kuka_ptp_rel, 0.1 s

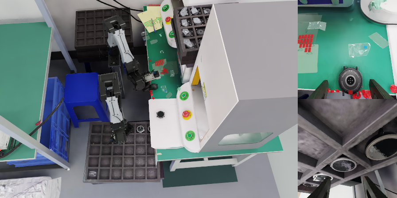R joints -83 111 42 -35 -15 53, 68 -360 -66, 24 25 -94, -67 74 3, 53. L joints -66 105 56 -23 -41 -62, 243 -122 39, 69 5 -72, 5 -100 -2, 66. Camera 152 -873 1353, 4 44 -90, 100 -8 0

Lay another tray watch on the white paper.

R: PTP_REL {A1 0.08, A2 0.71, A3 -0.12, A4 0.61, A5 -0.01, A6 -0.04}
R: GRIP(52.8)
L: GRIP(66.5)
